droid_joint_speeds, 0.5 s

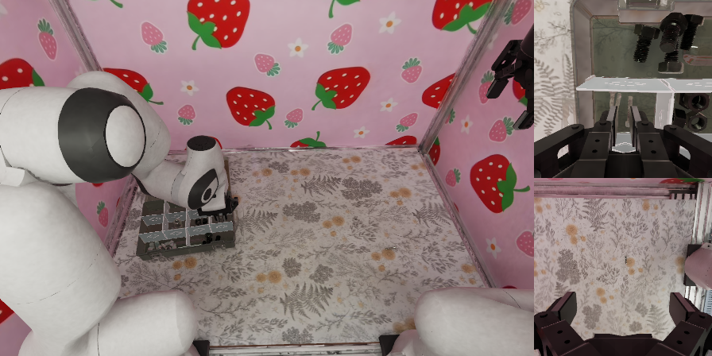R joints -4 -38 -6 -122 -4 84 35, 321 -385 519, 0 0 -100, -100 -1 0, 85. L joints 13 13 -22 -150 16 162 104, 418 212 45, 0 0 -100, -13 99 0, 13. Camera -114 53 866, 64 0 -77, -2 -100 -2

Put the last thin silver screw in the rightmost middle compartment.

[0.00, 0.00, 0.00, 0.00, 0.00, 0.00, 0.00, 0.00, 0.04, -0.09, -0.07, -0.02, -0.12, -0.06, 0.09, 0.85]
